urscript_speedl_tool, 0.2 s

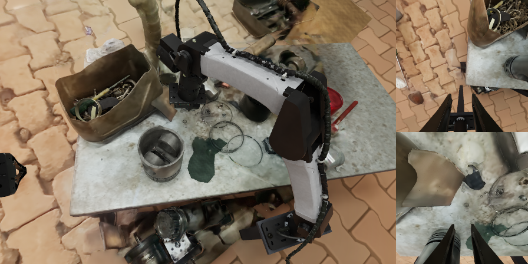R 26 535 378, -5 99 10, 100 4 8, 29. L -295 409 115, -9 91 40, 97 0 23, 36. Camera 623, 11 87 48, 99 -13 0

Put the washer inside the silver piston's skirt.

speedl(in_tool([-0.003, -0.001, -0.004, 0.01, 0.00, -0.01]), a=5) # right
rq_move(174) # right
speedl(in_tool([0.000, 0.000, 0.000, 0.00, 0.00, 0.00]), a=5) # left
rq_move(155) # left
